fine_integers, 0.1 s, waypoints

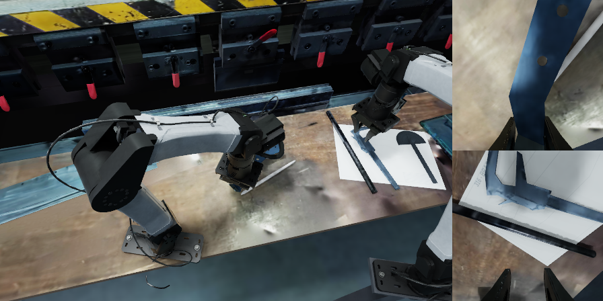R 355 -194 100, -1 0 -100, -75 -67 1, 36. L 170 141 65, 10 1 -99, -27 -96 -4, 30. Camera -187 123 717, 57 8 -82, 14 -99 0
35541,-19360,9960,28610,-12811,-164,3614,16999,14120,6486,-30834,4195,-1559,3003

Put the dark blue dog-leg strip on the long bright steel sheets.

35489,-19443,9946,28696,-12647,-210,3656,20451,15419,8686,-31321,4275,-2512,0
